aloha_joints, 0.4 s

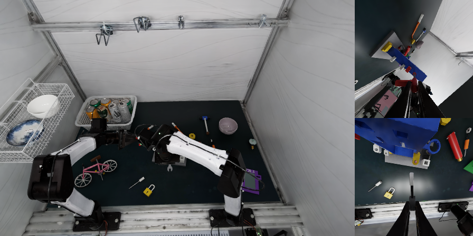R joints 59 105 103 -85 12 58, 206 -26 178, 19 -8 -98, 1 -100 8, 10. L joints -2 92 55 -15 65 -75, 344 147 163, 24 -92 -33, 63 -11 77, 12. Camera -138 -58 879, 65 -1 -76, -2 -100 -1
[-0.031, 1.605, 0.952, -0.259, 1.138, -1.316, 0.13, 1.022, 1.835, 1.789, -1.491, 0.205, 1.016, 0.11]

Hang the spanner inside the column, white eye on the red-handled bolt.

[-0.031, 1.605, 0.952, -0.259, 1.138, -1.316, 0.08, 1.038, 1.945, 1.839, -1.338, 0.221, 1.065, 0.06]
